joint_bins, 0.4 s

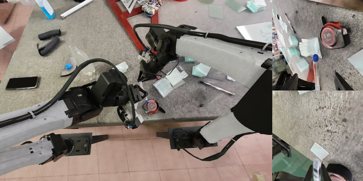R joints 28 105 80 -59 -31 19, 273 -52 106, -16 51 -85, 15 -84 -53, 12. L joints -55 81 45 -7 15 104, 183 -45 124, 19 -74 -65, -15 63 -76, 56. Camera 45 -8 557, 36 -4 -93, -5 -100 2

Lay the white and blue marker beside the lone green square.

128 128 128 128 128 128 0 127 130 129 130 127 128 156
